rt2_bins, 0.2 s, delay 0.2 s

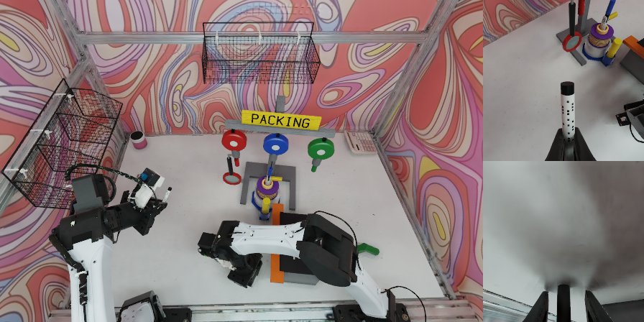R 113 27 16, -15 -28 -95, 86 -50 1, 34. L 237 269 257, 60 -50 -62, -64 -77 0, 9. Camera -114 67 872, 63 -1 -78, -2 -100 0

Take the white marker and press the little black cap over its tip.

0 128 128 128 128 128 128 255 128 128 128 128 128 128 255
